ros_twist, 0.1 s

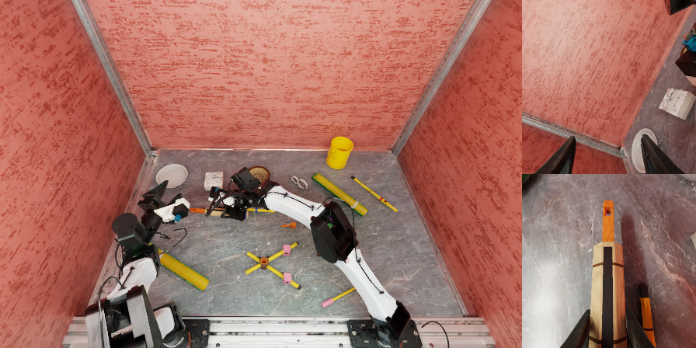R 381 188 50, 6 67 -74, 100 -10 -1, 28. L 347 330 235, 95 -32 3, -13 -45 -89, 60. Camera -116 61 883, 63 -1 -77, 0 -100 1

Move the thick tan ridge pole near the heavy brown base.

right_twist: {linear: {x: 0.071, y: -0.122, z: 0.035}, angular: {x: -0.02, y: -0.01, z: -0.16}}
right_gripper: {position: 0.000}
left_twist: {linear: {x: 0.000, y: 0.000, z: 0.000}, angular: {x: 0.00, y: 0.00, z: 0.00}}
left_gripper: {position: 0.061}
